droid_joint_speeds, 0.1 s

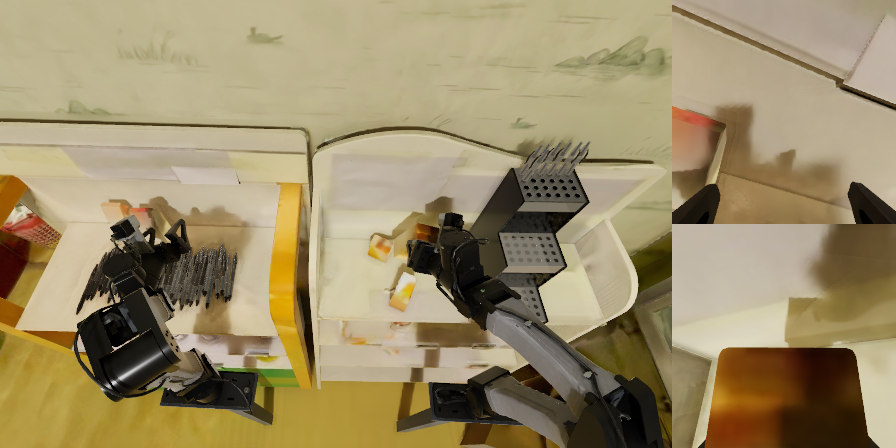R joints 26 63 39 -11 9 29, 318 -174 171, 78 23 -58, 3 -94 -33, 60. L joints 39 81 19 56 37 -18, 335 458 166, 99 4 -11, 8 -92 38, 91. Camera -106 34 910, 54 0 -84, 5 -100 2

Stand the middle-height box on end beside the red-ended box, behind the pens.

[0.45, -0.27, 0.04, 0.39, 0.08, 0.68, 0.79, -0.80, -0.93, 0.01, -0.68, -0.51, -0.83, 0.00]
